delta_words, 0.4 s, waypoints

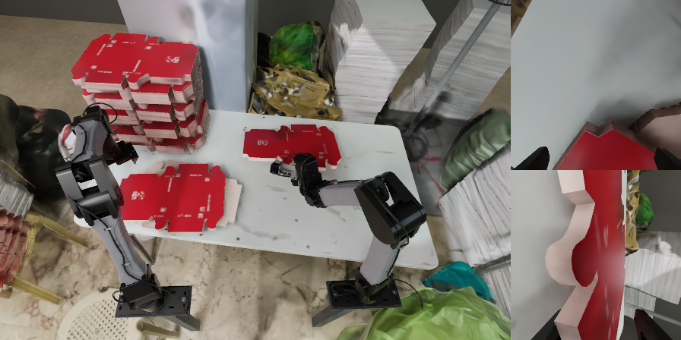R 176 827 597, 3 49 87, 10 -87 49, 57. L -461 816 564, -8 99 10, 82 1 57, 88. Camera 907, 1 83 56, 100 -1 0

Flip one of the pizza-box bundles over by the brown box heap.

R down 18 near 76 tipnear 5 ccw 2 tipright 2 open 1 L close 1
